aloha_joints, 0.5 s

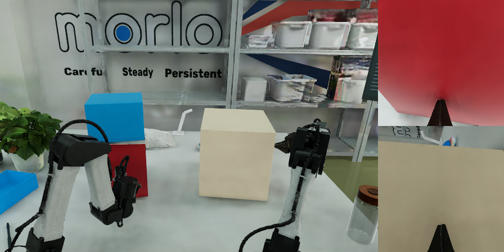R joints -31 138 124 -44 -72 29, 539 -447 183, 63 73 -26, -12 -23 -96, 0. L joints -38 113 27 67 -58 -14, 367 203 65, 92 36 -17, 36 -93 -4, 0. Camera -493 -81 638, 94 1 -34, 2 -100 1
[-0.666, 1.979, 0.472, 1.176, -1.010, -0.243, 0.00, -0.544, 2.406, 2.157, -0.772, -1.262, 0.514, 0.00]

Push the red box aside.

[-0.528, 2.070, 0.639, 1.201, -0.856, -0.160, 0.00, -0.545, 2.400, 2.159, -0.775, -1.257, 0.509, 0.00]
